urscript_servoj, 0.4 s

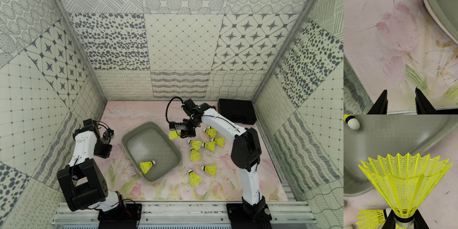R joints 34 122 110 -64 -17 -57, 363 -4 120, 1 37 -93, 100 4 2, 24. L joints 24 84 63 -62 -1 39, 248 420 108, 8 6 -100, -25 -96 -8, 37. Camera -106 62 878, 63 0 -77, 0 -100 0
servoj([0.5899, 2.1306, 1.9221, -1.1192, -0.2994, -0.9948]) # right
rq_move(189) # right
servoj([0.4183, 1.4713, 1.1058, -1.0880, -0.0195, 0.6766]) # left
rq_move(151) # left

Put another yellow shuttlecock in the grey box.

servoj([0.7246, 2.1835, 1.9884, -1.0537, -0.2585, -1.0369]) # right
rq_move(202) # right
rq_move(149) # left
